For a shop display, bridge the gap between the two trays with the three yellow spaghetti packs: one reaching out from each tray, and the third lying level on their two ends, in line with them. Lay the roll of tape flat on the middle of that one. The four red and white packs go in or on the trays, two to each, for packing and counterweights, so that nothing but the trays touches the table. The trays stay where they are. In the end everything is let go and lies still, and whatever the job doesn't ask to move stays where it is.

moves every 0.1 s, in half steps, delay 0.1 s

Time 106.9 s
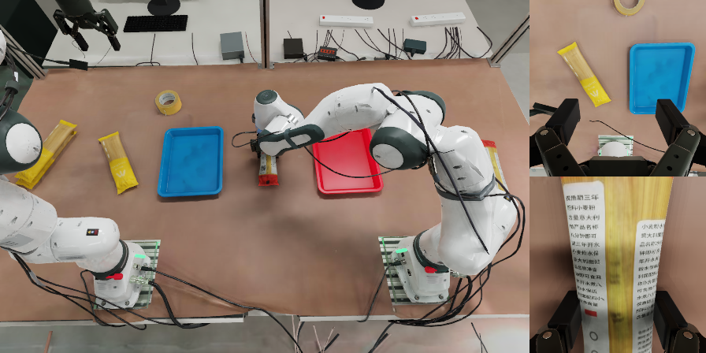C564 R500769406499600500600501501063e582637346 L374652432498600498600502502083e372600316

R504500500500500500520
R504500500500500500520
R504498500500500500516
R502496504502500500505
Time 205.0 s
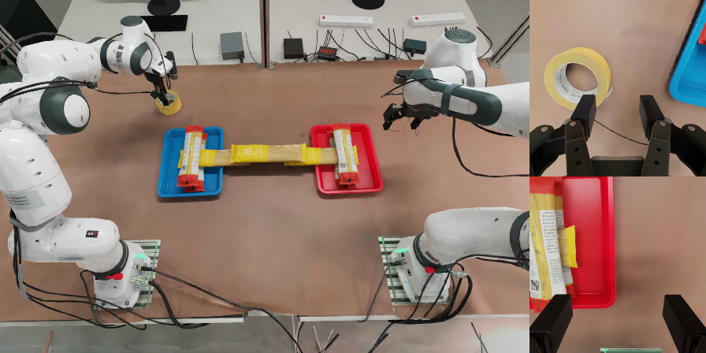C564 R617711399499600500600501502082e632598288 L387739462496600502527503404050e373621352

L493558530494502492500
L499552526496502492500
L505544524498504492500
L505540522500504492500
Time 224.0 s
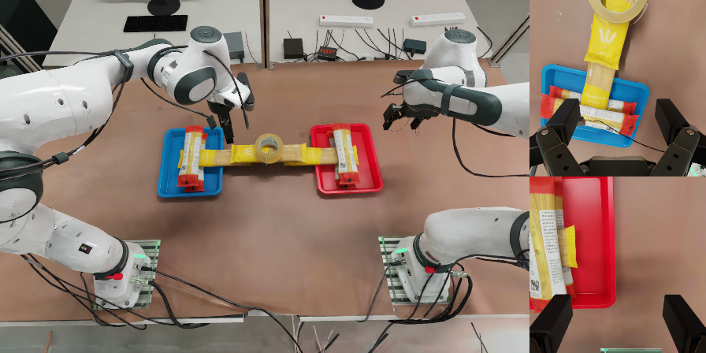C564 R617711399499600500600501502082e632598288 L466698389499600500526500403082e385599305

hold
hold
hold
hold
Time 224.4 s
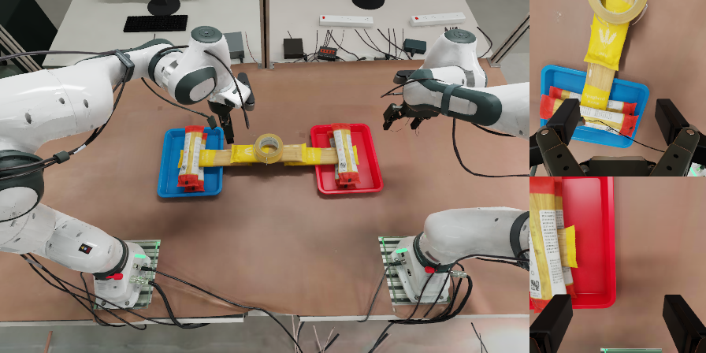C564 R617711399499600500600501502082e632598288 L466698389499600499526500403082e385599306

hold
hold
hold
hold
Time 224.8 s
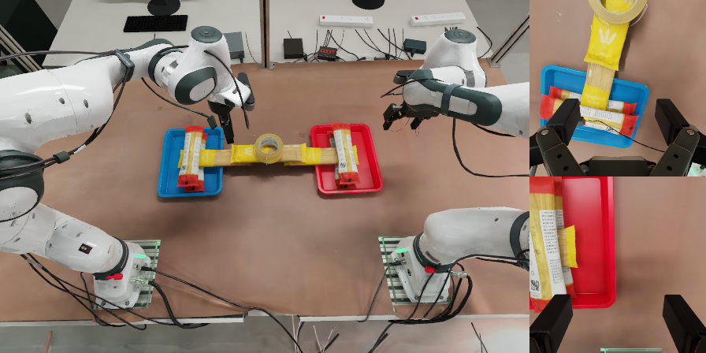C564 R617711399499600500600501502082e632598288 L466698389499600500526500403082e385599306

hold
hold
hold
hold
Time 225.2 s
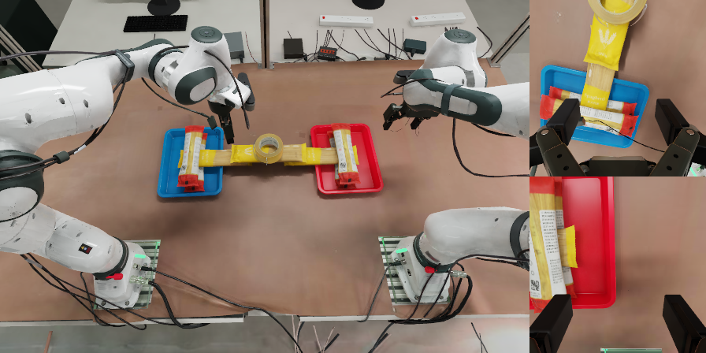C564 R617711399499600500600501502082e632598288 L466698389499600500526500403082e385599306

hold
hold
hold
hold
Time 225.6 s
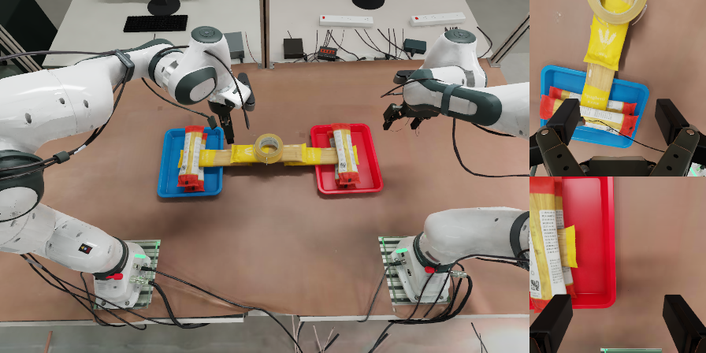C564 R617711399499600500600501502082e632598288 L466698389499600500526500403082e385599306

done
